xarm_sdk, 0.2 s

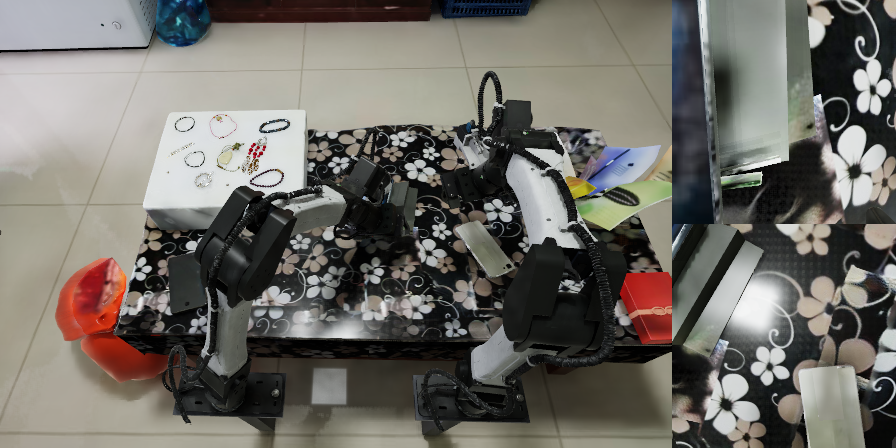R 368 -239 171, 39 12 -91, 31 -95 0, 94. L 348 -94 46, 18 -57 -80, -23 -82 53, 73. Camera -146 3 852, 54 3 -84, 2 -100 -2
right.set_servo_cartesian([367.9, -238.8, 171.0, 179.8, -23.9, 17.9])
right.set_gripper_position(850)
left.set_servo_cartesian([348.1, -94.3, 46.4, 146.6, -16.4, -5.3])
left.set_gripper_position(659)

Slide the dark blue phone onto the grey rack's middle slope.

right.set_servo_cartesian([367.9, -238.8, 171.1, 179.7, -23.8, 17.9])
left.set_servo_cartesian([363.9, -91.1, 38.8, 148.7, -14.4, -5.4])
left.set_gripper_position(664)
